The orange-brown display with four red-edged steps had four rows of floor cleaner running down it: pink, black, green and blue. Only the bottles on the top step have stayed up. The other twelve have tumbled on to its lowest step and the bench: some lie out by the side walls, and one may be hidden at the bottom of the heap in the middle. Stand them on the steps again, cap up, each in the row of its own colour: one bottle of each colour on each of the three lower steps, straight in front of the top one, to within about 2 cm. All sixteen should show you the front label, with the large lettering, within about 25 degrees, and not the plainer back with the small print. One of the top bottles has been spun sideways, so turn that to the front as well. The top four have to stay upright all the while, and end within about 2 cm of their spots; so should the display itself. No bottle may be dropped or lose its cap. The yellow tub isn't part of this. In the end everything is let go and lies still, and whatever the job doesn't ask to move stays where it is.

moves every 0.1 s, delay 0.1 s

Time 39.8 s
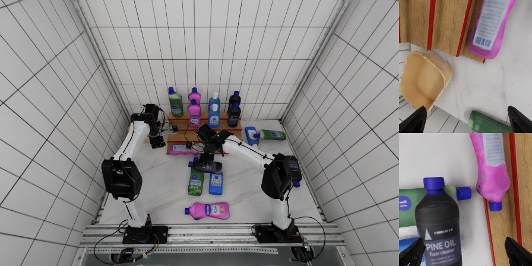C550 R503693366476593529517475595092 L444681385502593538528536411091

R524531471484498486500 L499510479489500501500
R523530472484499486500 L499508483492500500500
R523530472484499486500 L499506487494500500500
R523530472484499486500 L500504492497500500500
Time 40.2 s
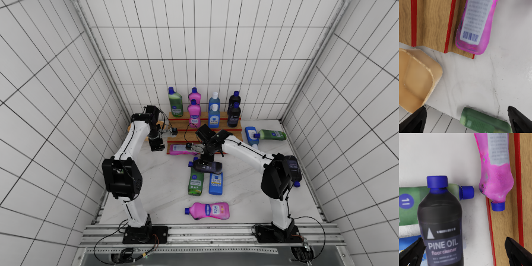C550 R504694365476593527516476596092 L444683380501595530527529408091

R522527474485499487500 L500501496
R520519477488499489500
R518511481491499491500 L501498501
R514507485493500493500 L501498501
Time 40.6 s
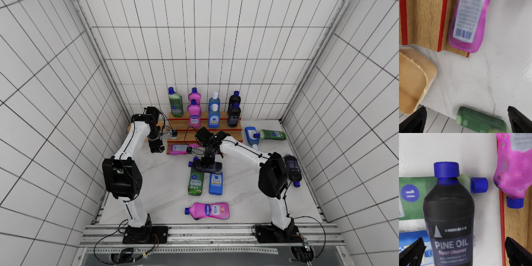C550 R506699361483597519514483598092 L443684379501596528527527408091

R512505488495500495500 L501498501
R508504492496500496500 L501498501
R505502495498500498500 L501497501
R503501498 L501497502
